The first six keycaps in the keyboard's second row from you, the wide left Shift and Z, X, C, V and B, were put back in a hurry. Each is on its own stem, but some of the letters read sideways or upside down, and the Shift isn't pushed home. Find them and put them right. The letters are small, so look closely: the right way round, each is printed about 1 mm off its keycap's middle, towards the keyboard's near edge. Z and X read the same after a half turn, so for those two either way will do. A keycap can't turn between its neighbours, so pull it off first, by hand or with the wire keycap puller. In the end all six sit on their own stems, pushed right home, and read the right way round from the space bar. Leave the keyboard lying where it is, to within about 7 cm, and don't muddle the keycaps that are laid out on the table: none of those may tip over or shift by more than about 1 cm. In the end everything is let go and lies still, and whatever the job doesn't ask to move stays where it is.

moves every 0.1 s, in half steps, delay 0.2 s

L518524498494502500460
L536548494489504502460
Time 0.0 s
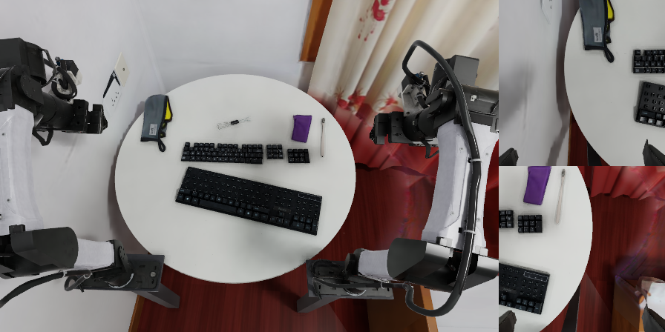C560 R588641352500590544600501499092 L409640357500589545600501498092

L550564492486506503460
L534542493492502504463
L533538491494500504476
L537542492494502504493
L546556489490504505500
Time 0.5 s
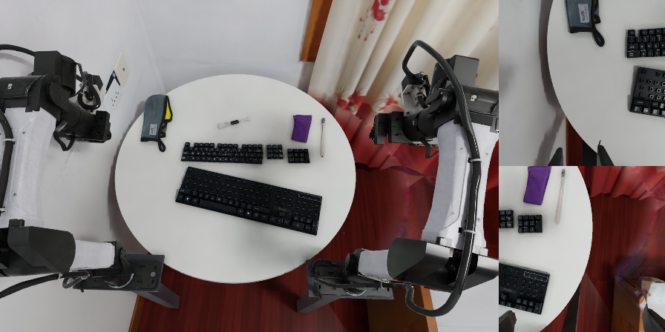C560 R588641352500590544600501499092 L417651356503594535600500493020

L532540493492502504500
L532542495492500504500
L537548497492502504500
L547564494486504503500
L536550496489502502500
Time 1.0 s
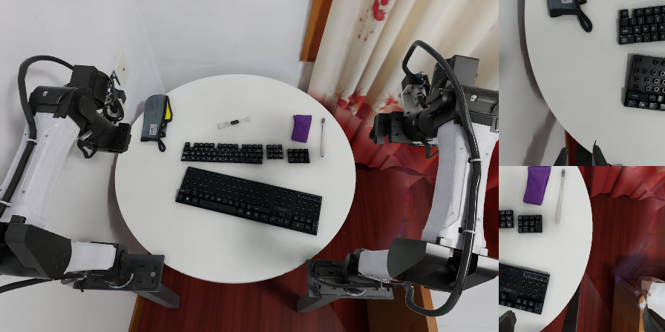C560 R588641352500590544600501499092 L426662354503596527599500489016

L535552498488500504500
L541556498490502505500
L548568496486504503500
L536554496488502504500
L536552496488500504500
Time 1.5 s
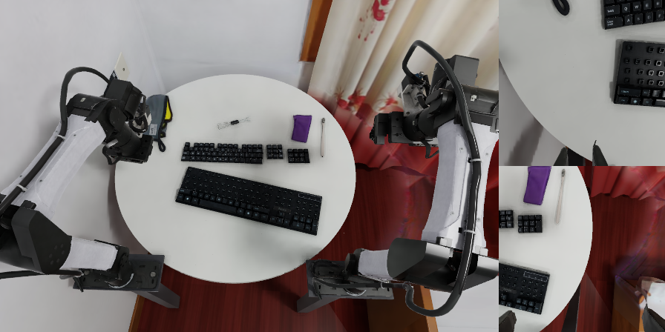C560 R588641352500590544600501499092 L435674353503598518599500484016

L541556498489502502500
L549568494486504503500
L536554494488502504500
L539554493487504502500
L542554496489504500500
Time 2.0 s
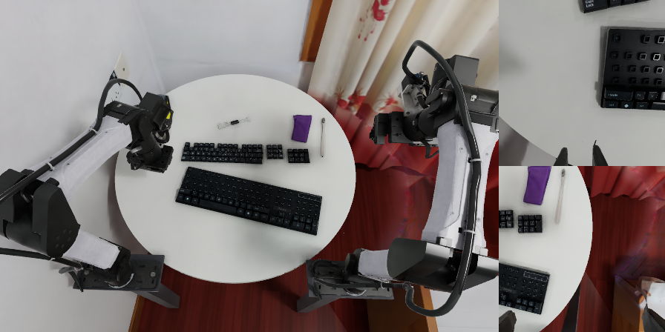C560 R588641352500590544600501499092 L443686352501600507598501481016

L545558493487504502500
L539550491487504502500
L531536492490502498500
L525530494
L521528495
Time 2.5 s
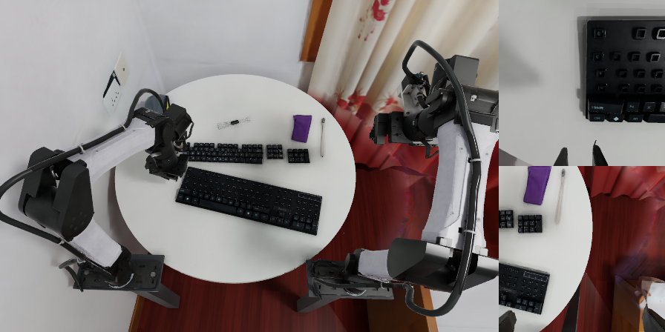C560 R588641352500590544600501499092 L450696351498600500597502478016

L519528494
L517524495
L515522495
L514518497
L513516494
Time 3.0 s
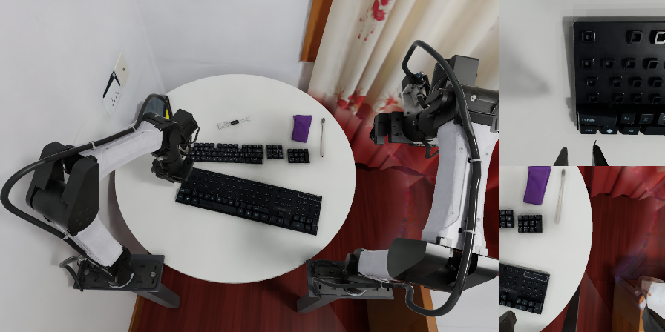C560 R588641352500590544600501499092 L453701351498600498597501477016

L512512496
L510510495
L510508495
L510508495
L510510495
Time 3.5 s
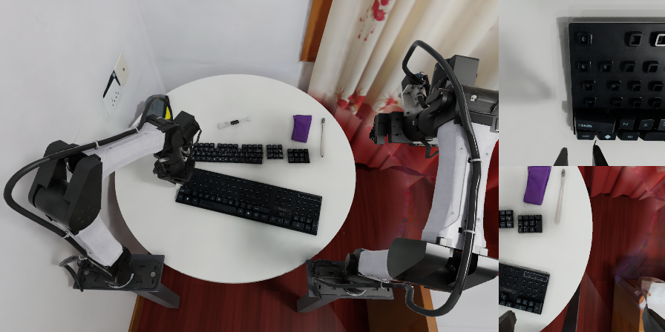C560 R588641352500590544600501499092 L453703351498600498597501478016

L510510495
L508508495
L508506496
L508506496
L508506496
L508506496
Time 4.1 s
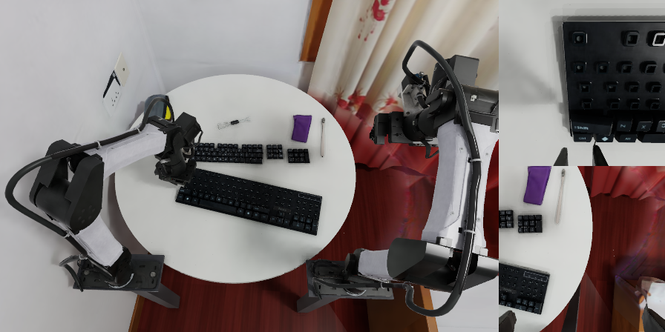C560 R588641352500590544600501499092 L454703350499600498597501478016

L508506496
L506506496
L503504497
hold
hold
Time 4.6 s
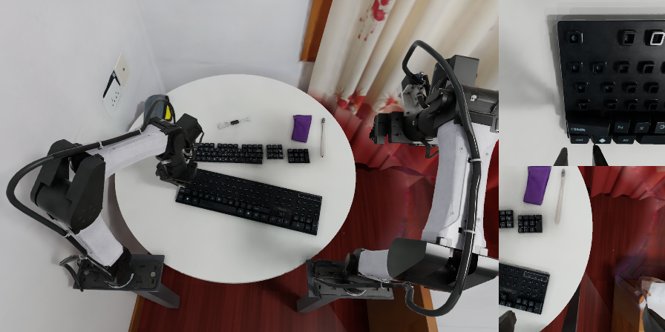C560 R588641352500590544600501499092 L455704350499600497597500477016

hold
L504506495502498501500
L505512491
L504514489
L503514492
L501512498
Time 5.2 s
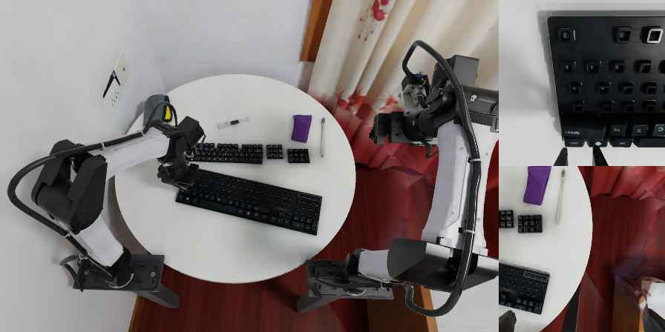C560 R588641352500590544600501499092 L456706349499600498597500477016

L498514499
L496512501
L496512499
L496512501
L497512501
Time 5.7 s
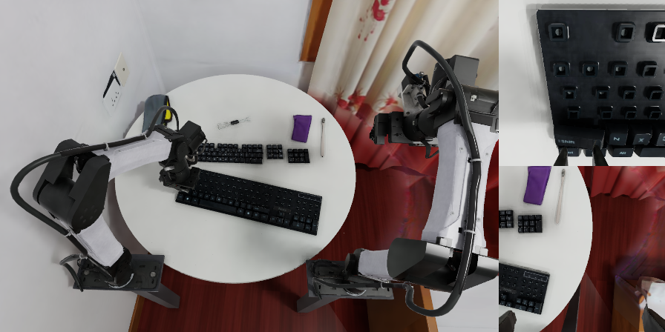C560 R588641352500590544600501499092 L456709348500600498598500478016

L496512501
L496514501
L496516499
L496518499
L496518499
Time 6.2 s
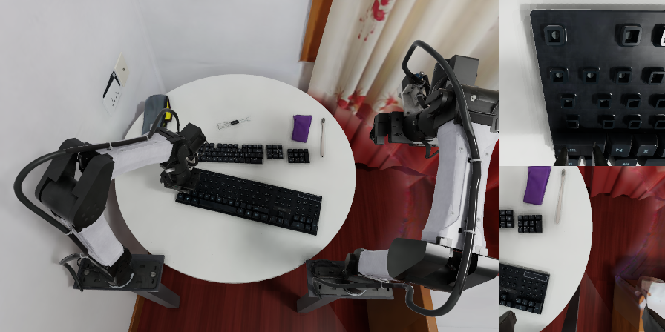C560 R588641352500590544600501499092 L456711348500600498598500478016

L494516498
L494516498
L494516498
L494516498
L494516498
L494516498
L494516498
L494516498
L497494501504498499500
L500470506510498497500
L502454511515498493500
L506438517521500489500
L519448505507500498500
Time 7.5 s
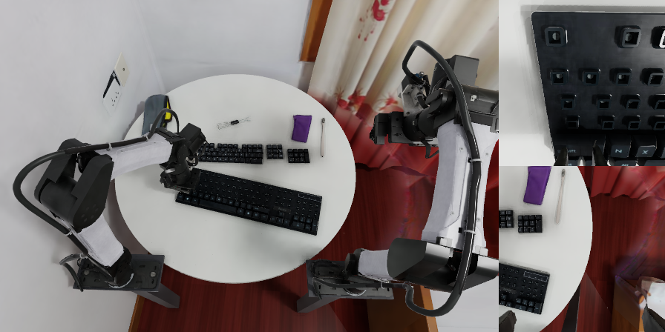C560 R588641352500590544600501499092 L457711348500600499598500479016

L527466491491500507500
L529480496488500509500
L523498508
L516506510
L511502510
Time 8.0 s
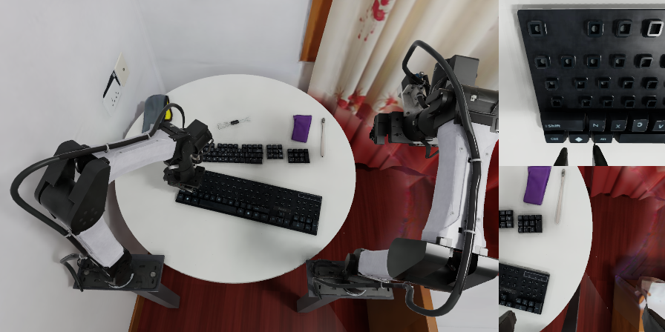C560 R588641352500590544600501499092 L460705347499600498597500477016

L512504509
L508506507
L507508505
L504508501
L503508499
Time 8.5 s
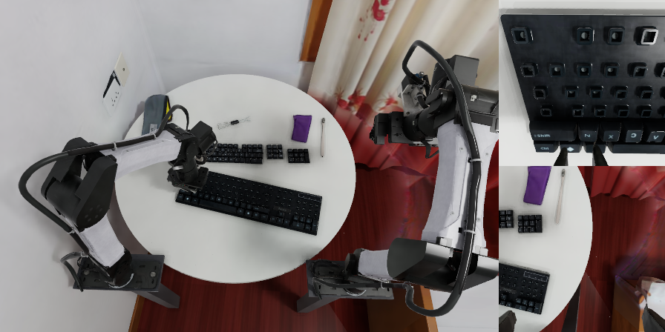C560 R588641352500590544600501499092 L462707347499600498598500478016

L501506498
L500504500
L498504499
hold
L498502499
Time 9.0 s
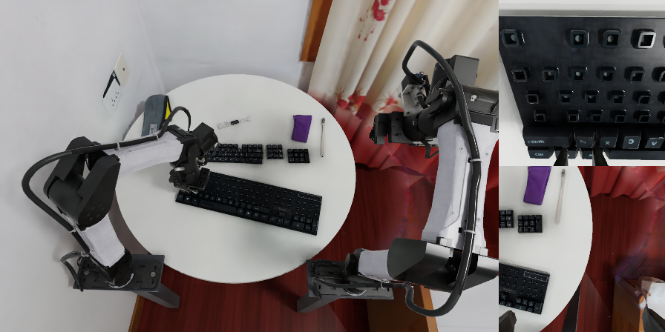C560 R588641352500590544600501499092 L463709347499600498598500479016

L500502500
L500502500
L500504500
hold
L501504498
hold
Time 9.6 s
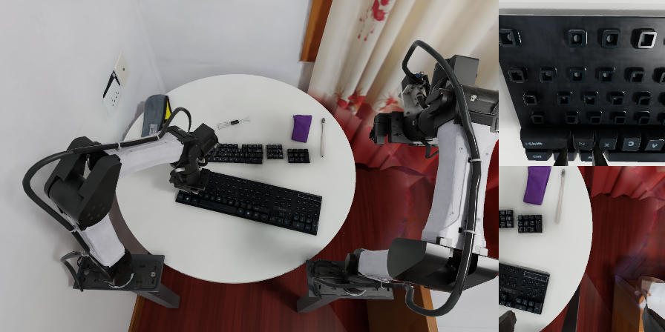C560 R588641352500590544600501499092 L463709347499600498598500479016

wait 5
L501502498
L501502496
L501504496
hold
hold
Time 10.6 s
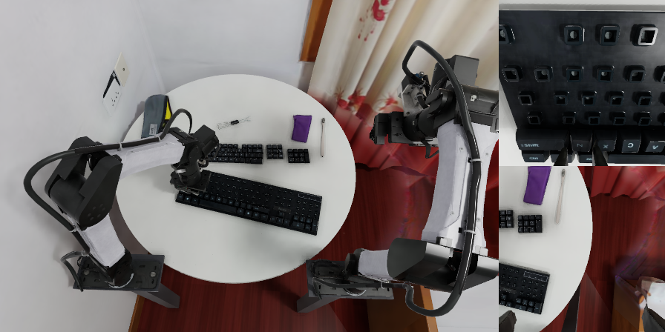C560 R588641352500590544600501499092 L464710347499600497598500479016

L500502500
hold
L500504500
hold
L500504500
hold
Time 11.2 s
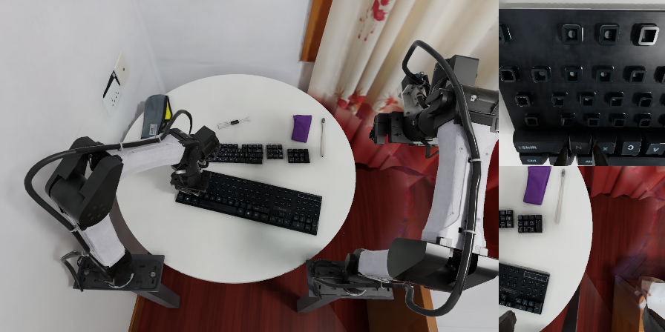C560 R588641352500590544600501499092 L464711346499600498598500479016

L500504500
hold
hold
L500502500
L500504500
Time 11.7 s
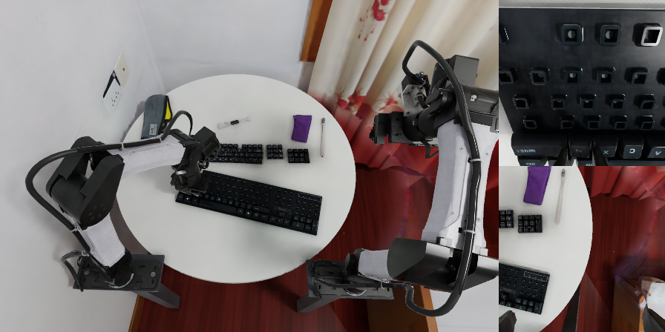C560 R588641352500590544600501499092 L464711346499600498598500479016

L500504500
L500504500
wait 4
L500502500500500500494
L500502500500500500494
L500502500500500500495
L500502500500500500495
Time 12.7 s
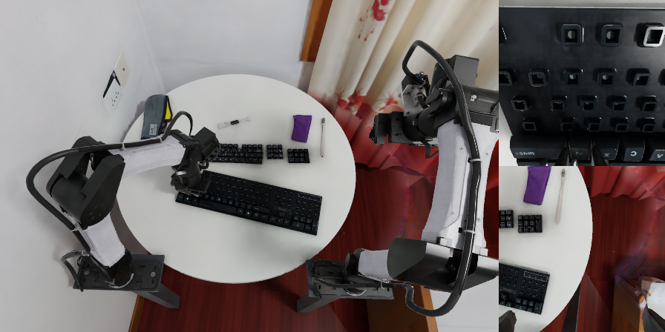C560 R588641352500590544600501499092 L464712346499600498598500479015

L500502500500500500495
L500502500500500500505
hold
L502486505506500496500
L505470508511500493500
L509454512517500489500
L513438517521500484500
L495434513508508495500
L478442507497514503500
L478458507494516506500
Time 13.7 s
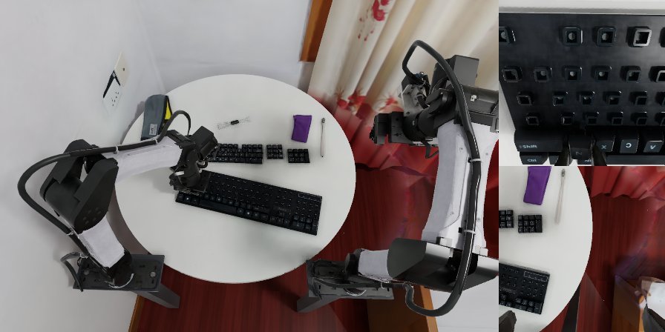C560 R588641352500590544600501499092 L464710347501600501598499479015

L491468520500554500500
L497476520503594499500
L498480518503626499500
L498482516503642497500
L498480516503648497500
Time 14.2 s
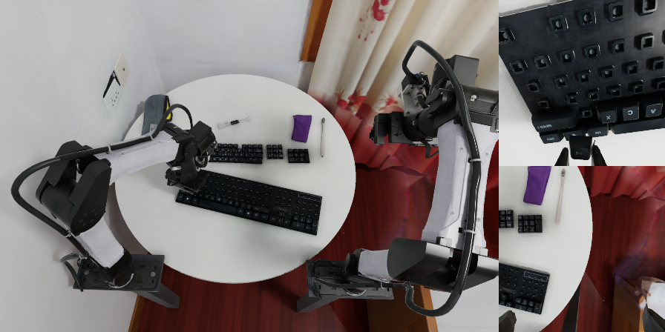C560 R588641352500590544600501499092 L462705345499600497591500459015

L498480516503652497500
L496480516503654499500
L496480516503656497500
L501490515503612497500
L503498514505570498500
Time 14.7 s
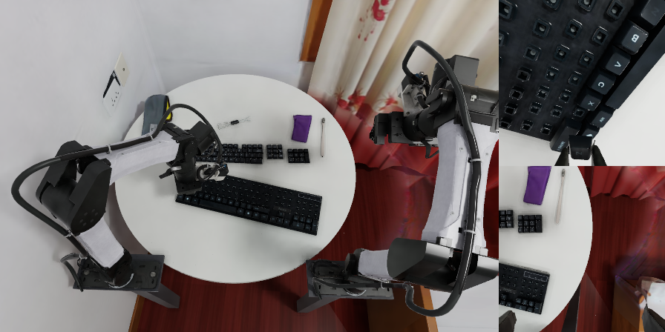C560 R588641352500590544600501499092 L461705345498600497527498404015

L500498511503536499500
L502502507502518501500
L501506503502510501500
L501504504502506501500
L498500499
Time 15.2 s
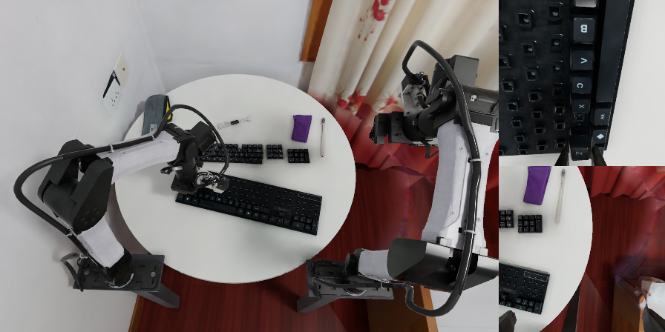C560 R588641352500590544600501499092 L462706347498600498482498402015

L500500500
hold
L498498499
L498498499
hold
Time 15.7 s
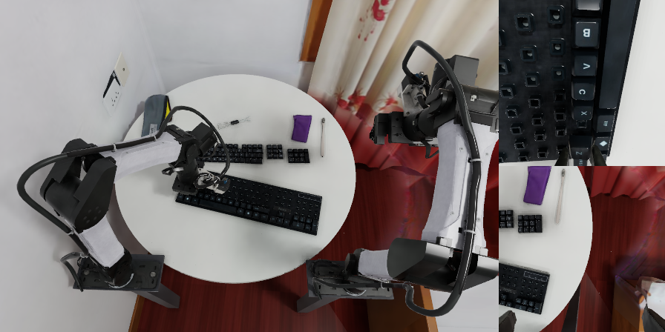C560 R588641352500590544600501499092 L462707347498600498481498402015

hold
L497498501
L500498500
hold
L500500500
hold
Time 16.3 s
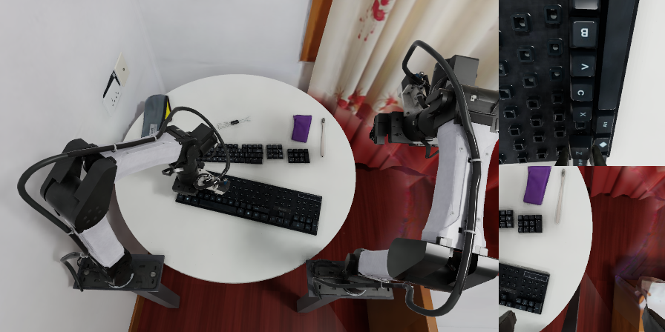C560 R588641352500590544600501499092 L462708347498600498480498402015

L500500500
L502502501
hold
L501502498
hold
L501504498
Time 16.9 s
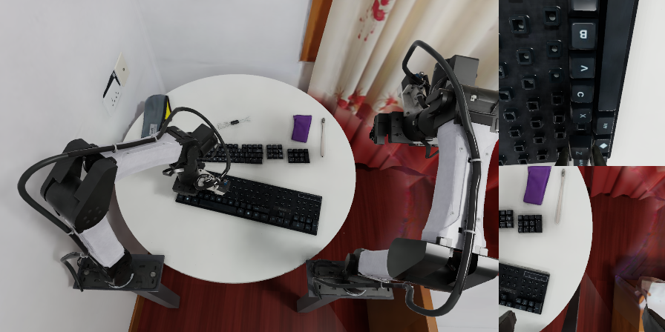C560 R588641352500590544600501499092 L462708347498600499480498402015

hold
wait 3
L503502499
L504502499
L503502499
L500504500
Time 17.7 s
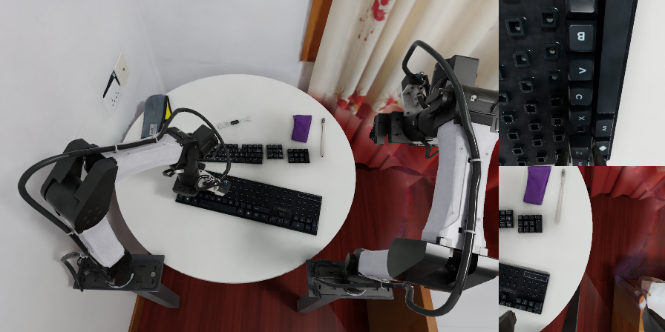C560 R588641352500590544600501499092 L462708346498600499479499402015

hold
L500504500
L500506500
L500508500
L498508499
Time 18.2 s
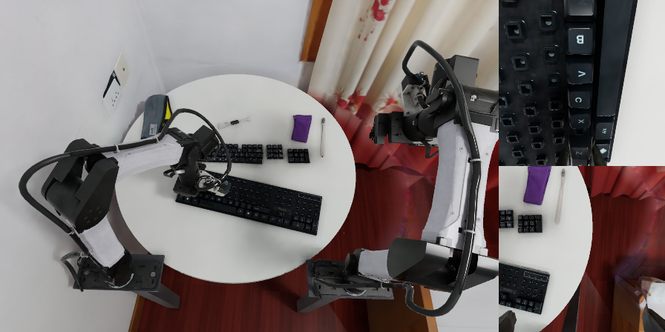C560 R588641352500590544600501499092 L463709346498600499479499402015

L499508497
L498510499
L500514500
L500516500
L499518497
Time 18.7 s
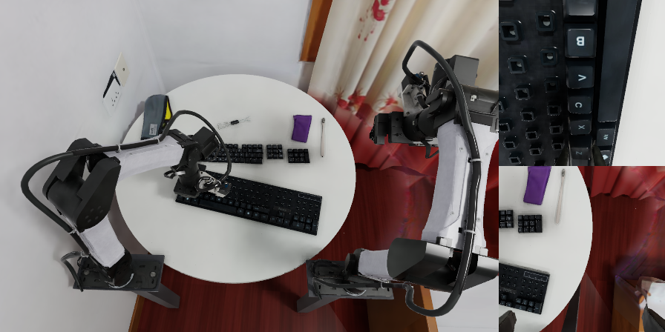C560 R588641352500590544600501499092 L463710346498600499479499402015

L501518498
L501512498
L499512497
L501510498
L501510498
L501510498
L501512498
L499512497
L499512497
L499506497498500499514
L499500497498500499508
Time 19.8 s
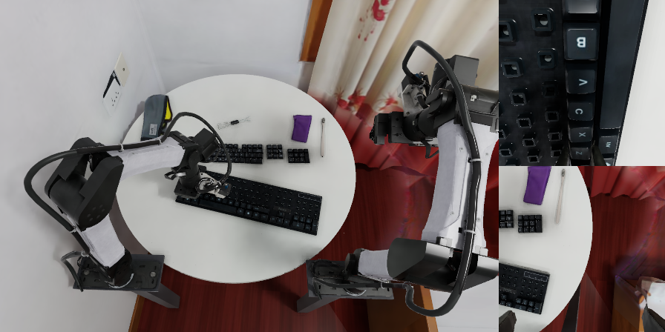C560 R588641352500590544600501499092 L463712346498600499479499402015

L504484501501500496500
L508470503505500491500
L512452509511500487500
L515436512517500483500
L530442500505492493500
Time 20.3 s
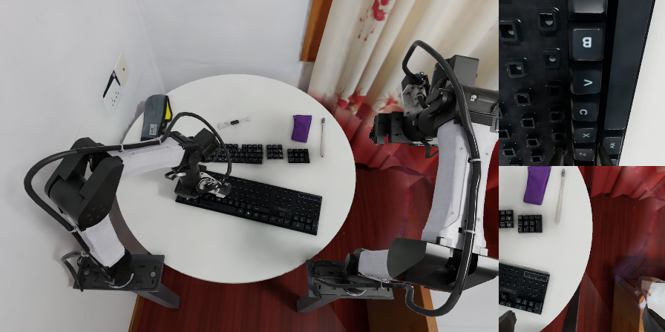C560 R588641352500590544600501499092 L463711347498600501479501402023

L540458489490486503500
L547472494488482504500
L534486506496440501500
L519488507499400497500
L512486507501370496500
